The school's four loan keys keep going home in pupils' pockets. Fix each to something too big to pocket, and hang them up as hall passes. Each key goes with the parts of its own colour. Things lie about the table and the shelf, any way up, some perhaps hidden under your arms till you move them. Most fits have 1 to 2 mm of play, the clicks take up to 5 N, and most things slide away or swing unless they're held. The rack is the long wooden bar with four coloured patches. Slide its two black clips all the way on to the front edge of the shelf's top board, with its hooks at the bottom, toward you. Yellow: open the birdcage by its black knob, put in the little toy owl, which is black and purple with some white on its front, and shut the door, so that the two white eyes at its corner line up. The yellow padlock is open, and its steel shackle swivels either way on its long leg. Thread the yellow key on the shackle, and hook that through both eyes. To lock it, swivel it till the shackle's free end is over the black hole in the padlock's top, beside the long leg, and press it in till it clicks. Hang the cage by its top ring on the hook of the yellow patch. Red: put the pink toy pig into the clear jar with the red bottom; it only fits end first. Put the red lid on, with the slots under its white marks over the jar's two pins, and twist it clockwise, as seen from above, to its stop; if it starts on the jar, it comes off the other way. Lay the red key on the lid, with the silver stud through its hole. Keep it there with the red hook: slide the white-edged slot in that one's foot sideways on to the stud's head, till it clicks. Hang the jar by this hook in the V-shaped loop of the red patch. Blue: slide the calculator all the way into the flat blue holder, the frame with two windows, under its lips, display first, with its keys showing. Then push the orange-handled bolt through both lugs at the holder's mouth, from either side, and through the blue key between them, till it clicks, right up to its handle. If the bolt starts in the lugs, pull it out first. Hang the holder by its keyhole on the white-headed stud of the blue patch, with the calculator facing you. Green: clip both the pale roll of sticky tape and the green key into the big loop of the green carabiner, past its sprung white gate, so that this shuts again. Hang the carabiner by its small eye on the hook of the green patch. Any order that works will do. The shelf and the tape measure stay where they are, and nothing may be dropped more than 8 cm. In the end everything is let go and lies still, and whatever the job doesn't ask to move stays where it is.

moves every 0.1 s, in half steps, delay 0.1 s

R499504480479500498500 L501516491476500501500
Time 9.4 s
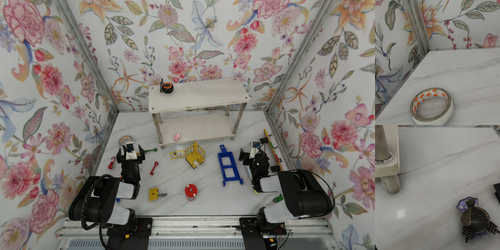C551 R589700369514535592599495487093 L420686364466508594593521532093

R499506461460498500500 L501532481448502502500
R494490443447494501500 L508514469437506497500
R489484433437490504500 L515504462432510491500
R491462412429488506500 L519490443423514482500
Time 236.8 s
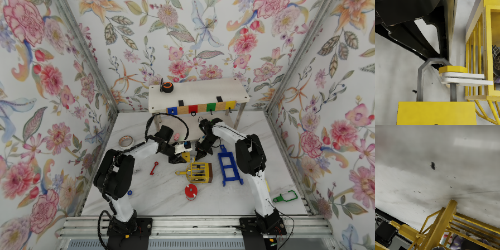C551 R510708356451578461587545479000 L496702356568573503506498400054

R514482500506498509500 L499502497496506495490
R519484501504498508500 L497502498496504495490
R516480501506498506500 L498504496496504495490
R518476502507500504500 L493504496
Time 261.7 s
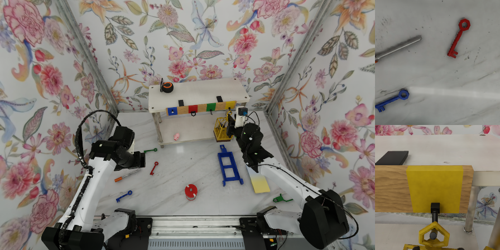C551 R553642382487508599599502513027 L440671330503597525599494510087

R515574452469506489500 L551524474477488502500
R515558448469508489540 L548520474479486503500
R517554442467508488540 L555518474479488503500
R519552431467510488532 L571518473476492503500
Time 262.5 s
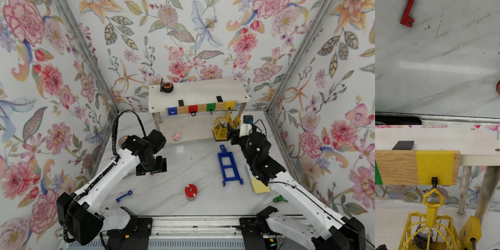C551 R555640367490513599599500510077 L462678324504600507599495512087

R520520437476512489500 L557512475480494501500
R529508438478516490500 L552510477479492503500
R533506436478518490500 L556508477481494504500
R532502423479520488500 L567512475478496504500
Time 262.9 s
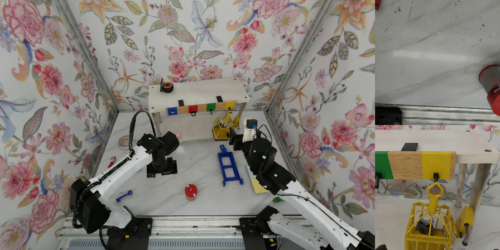C551 R556635357492514599600500508077 L473681322505600498599495512087

R533506436481518489500 L554512473479498506500
R525516433481516489500 L551514474479496506500
R515528426479512488500 L557512475479494506500
R501528412482506488500 L571514473477496506500
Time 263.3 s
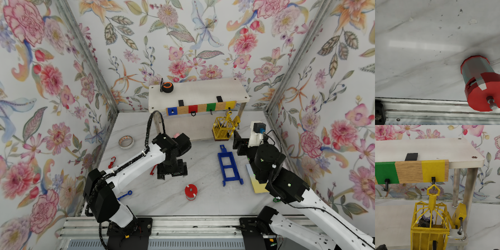C551 R556628347495513599600503505077 L484683320506599490599496511087

R513532437483508486500 L549512477479496506500
R517548446482510483500 L547514476478496507500
R513566448480508480500 L551512474478496507500
R490578436478498478500 L568514473478496507500
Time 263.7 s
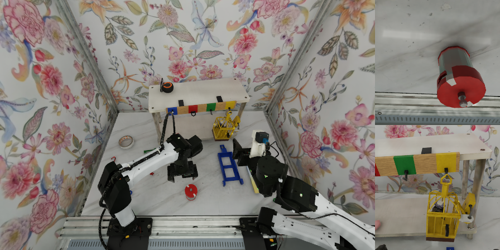C551 R553628336490515598599507509077 L495686318506598483599496511087

R489590437478498476500 L546514471480496508500
R499596444480504472500 L514508476484496509500
R506598451483506472500 L492500483489494509500
R503594452487504470500 L486496488492496509500
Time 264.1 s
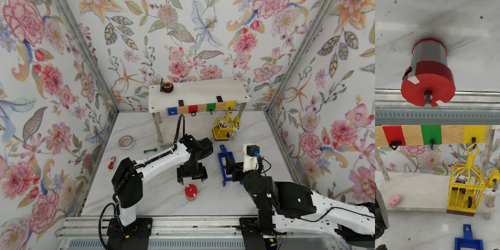C551 R544637326480524595598507519077 L504688316507597477599496511087

R502586453489502469500 L485496490493496510500
R498584456492500466500 L485496490493496510500
R513564470496502466500 L487498491493498510500
R514558471500502467500 L488502492494498508500
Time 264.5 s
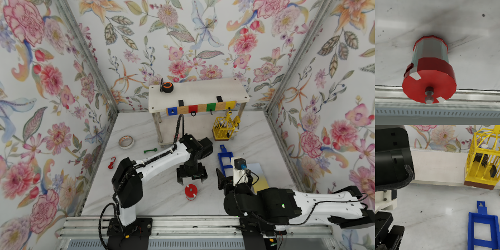C551 R536649318475534591597505525077 L504687315506597476599497512087

R511558469502500465500 L492504494496500507500
R502564461501496462500 L495504497
R513554473504498464500
R512558474504496462500
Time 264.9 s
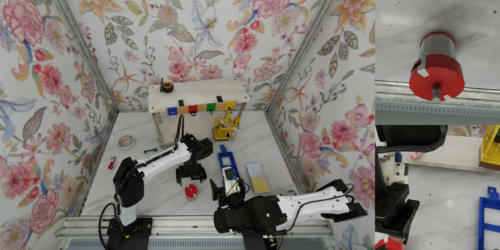C551 R530658311473539588596501529077 L502688314503597474599501513087

R512564472504492462500
R506572466503488459500
R512566474506490458500
R510568485505482460500
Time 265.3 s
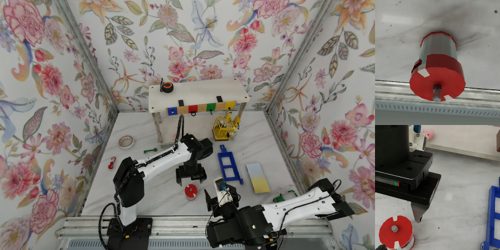C551 R525667305471543585594495535077 L502688314502596474599501513087

R510568492505476463500
R509568494505472463500
R510558507508466467500
R512548518510464471500
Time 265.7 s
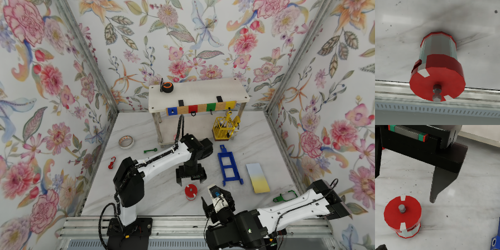C551 R522676302464547581589490545077 L502688314502596474599501513087

R517540525510466473500
R512526518510474473500
R507528512510476473500
R512534511510478471500
